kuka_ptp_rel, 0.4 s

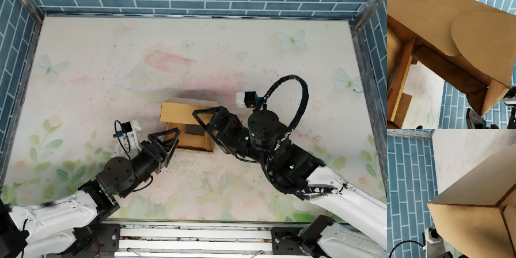R joints 43 70 39 7 -10 76, 265 -16 193, 53 75 -40, -10 -41 -91, 81. L joints -49 73 10 54 -6 -89, 243 59 143, 73 -67 -15, 12 -10 99, 49. Camera 0 9 839, 36 0 -93, 2 -100 0

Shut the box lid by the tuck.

R: PTP_REL {A1 0.00, A2 0.00, A3 0.00, A4 -0.19, A5 0.00, A6 0.00}
R: GRIP(81.9)
L: PTP_REL {A1 2.71, A2 8.02, A3 1.60, A4 8.29, A5 4.15, A6 0.11}
L: GRIP(50.4)
